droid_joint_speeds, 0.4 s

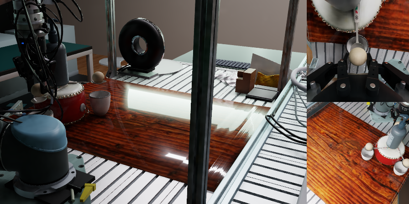R joints 24 -123 118 -86 -90 18, 194 205 155, 0 1 -100, 13 -99 -1, 42. Camera -516 -587 507, 81 45 -37, 49 -87 0

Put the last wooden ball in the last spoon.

[0.01, 0.00, 0.02, -0.02, 0.00, 0.01, 0.99]
